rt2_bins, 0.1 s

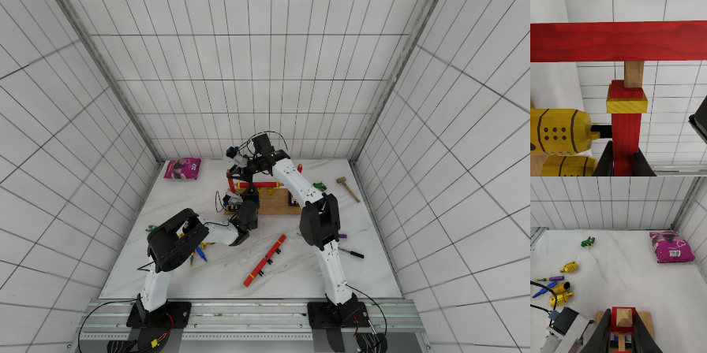R 443 84 223, 2 90 -44, 100 -1 1, 18. L 444 2 148, 100 2 -1, 1 -1 100, 18. Camera -47 -62 794, 64 1 -77, 0 -100 -1

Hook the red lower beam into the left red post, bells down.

0 128 128 128 128 128 128 245 129 131 127 128 127 129 247
